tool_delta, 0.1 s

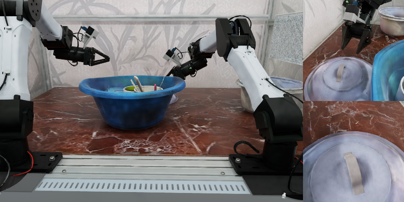R 66 214 984, -85 49 17, 19 0 98, 56. L -186 107 906, 95 17 24, 25 -1 -97, 46. Camera 303, 0 31 95, 100 0 0

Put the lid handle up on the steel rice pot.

R494498517506508497501 L500500500500500500501
